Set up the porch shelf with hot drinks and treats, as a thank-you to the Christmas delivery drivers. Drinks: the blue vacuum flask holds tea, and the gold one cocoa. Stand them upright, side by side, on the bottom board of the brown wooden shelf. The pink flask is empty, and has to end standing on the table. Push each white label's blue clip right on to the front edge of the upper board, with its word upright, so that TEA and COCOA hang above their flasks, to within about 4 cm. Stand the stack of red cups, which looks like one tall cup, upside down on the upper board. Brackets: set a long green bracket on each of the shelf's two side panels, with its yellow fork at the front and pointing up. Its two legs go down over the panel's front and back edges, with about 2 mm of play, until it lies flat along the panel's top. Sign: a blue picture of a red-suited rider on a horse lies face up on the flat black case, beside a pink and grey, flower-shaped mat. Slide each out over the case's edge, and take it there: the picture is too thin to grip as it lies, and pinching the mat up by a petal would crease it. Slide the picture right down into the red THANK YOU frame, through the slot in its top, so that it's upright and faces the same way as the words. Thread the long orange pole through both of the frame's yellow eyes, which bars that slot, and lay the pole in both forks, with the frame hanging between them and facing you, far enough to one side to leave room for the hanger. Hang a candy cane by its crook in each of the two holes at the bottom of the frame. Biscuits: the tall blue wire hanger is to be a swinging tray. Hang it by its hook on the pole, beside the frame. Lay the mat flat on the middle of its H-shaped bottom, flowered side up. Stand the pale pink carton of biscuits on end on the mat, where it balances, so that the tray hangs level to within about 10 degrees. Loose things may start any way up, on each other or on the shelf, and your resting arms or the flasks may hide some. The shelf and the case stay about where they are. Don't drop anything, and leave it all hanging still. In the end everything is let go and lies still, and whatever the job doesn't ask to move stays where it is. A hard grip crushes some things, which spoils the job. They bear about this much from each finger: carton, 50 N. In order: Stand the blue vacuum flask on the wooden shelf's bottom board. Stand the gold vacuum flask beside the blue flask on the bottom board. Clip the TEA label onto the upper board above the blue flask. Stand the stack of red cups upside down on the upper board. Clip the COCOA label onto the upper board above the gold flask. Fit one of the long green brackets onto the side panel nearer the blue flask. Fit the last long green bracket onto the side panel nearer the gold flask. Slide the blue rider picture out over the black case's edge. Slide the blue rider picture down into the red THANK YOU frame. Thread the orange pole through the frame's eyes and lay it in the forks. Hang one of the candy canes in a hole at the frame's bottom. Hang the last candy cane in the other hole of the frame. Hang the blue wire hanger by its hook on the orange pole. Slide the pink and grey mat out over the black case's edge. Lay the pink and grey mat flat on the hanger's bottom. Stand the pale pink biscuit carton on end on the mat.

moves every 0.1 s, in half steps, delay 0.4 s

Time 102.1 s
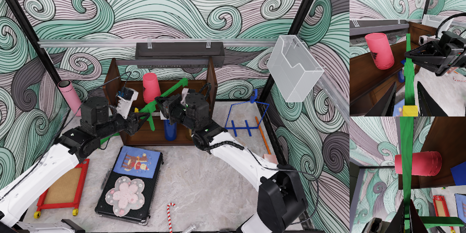C549 R482629385426509566507600494010 L472633371566532568574493433042

L503500500498500499481
R494498495 L497502503499498502488
R494498495 L497502503500498500488
R494498495 L497502503500498500488
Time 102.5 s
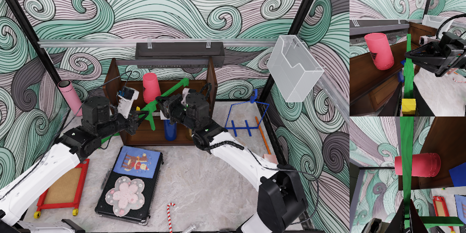C549 R483629386427509568507600494010 L473633372566532568573492433016

R494498495 L497502503
R494498495
R494498495
R495498496
R495498496
R495498496
R495498496
R495498496
R495498496
R495498496
R495498496
R495498496
R497498497
R495498496500498500523
R495498496500498500523
R498498499500500500518
R514500512 L505498494
R514500512 L506498492500506500490
R514500512 L506498492500506500490
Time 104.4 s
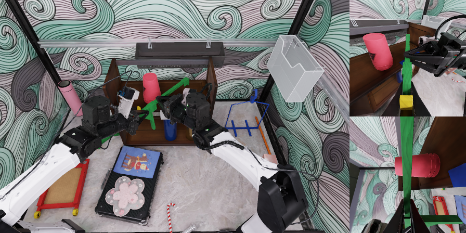C549 R482629385426509567507600494023 L473633372566532569574491433013

R523500501 L504498493
R529500490498504499500 L504498493
R547502469 L502498494
R562508458495502496500 L502500494
R561514465495504496500 L500494494500504503490
R551514477495506496500 L496490492500506506490
